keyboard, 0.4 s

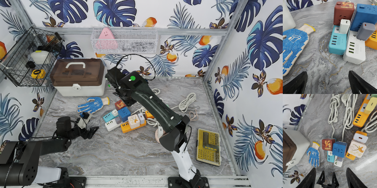R -62 619 473, -4 88 47, 60 40 -69, 56. L -281 826 426, 53 52 68, 79 -2 -61, 77. Camera 878, 1 78 63, 100 -1 0

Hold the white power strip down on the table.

R> a26 f36 s6 k5 j2 x1 L> d8 f1 s9 e5 x1
